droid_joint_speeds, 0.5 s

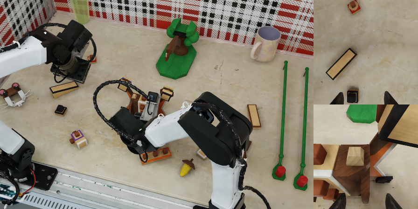R joints 69 99 46 -4 53 52, 253 -28 67, 87 0 -50, 0 -100 -1, 49. L joints -21 76 60 -50 -17 -16, 299 242 147, 47 14 -87, 0 -99 -15, 53. Camera -397 -216 952, 62 17 -77, 27 -96 0

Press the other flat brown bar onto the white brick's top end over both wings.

[0.31, -0.21, 0.13, -0.76, 0.12, 0.50, 0.43, 0.68, 0.89, 0.73, -0.56, 0.31, 1.53, 0.43]
